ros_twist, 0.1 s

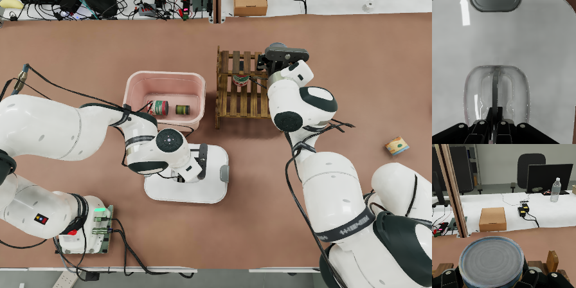R 515 -195 323, 92 -6 -39, -7 -100 0, 67. L 164 139 70, 1 0 -100, -100 7 -1, 8. Camera -78 6 1063, 33 1 -94, 0 -100 -1

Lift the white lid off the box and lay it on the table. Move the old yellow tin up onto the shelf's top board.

right_twist: {linear: {x: 0.001, y: -0.005, z: -0.002}, angular: {x: 0.00, y: 0.00, z: 0.00}}
right_gripper: {position: 0.026}
left_twist: {linear: {x: 0.000, y: 0.000, z: 0.000}, angular: {x: 0.00, y: 0.00, z: 0.00}}
left_gripper: {position: 0.000}
